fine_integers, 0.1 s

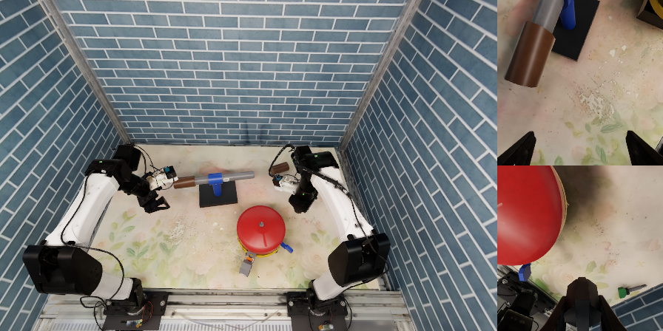R 268 -249 202, 1 -1 -100, 81 -59 1, 30. L 300 237 204, 21 -36 -91, -86 -51 1, 86. Camera -108 -59 899, 63 -1 -78, 0 -100 2
26790,-24949,20161,27934,14175,76,2953,29990,23690,20405,24947,-14195,5407,8616

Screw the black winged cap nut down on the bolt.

26029,-22751,20581,25808,17836,-26,0,29988,23710,20398,24951,-14195,5404,8648
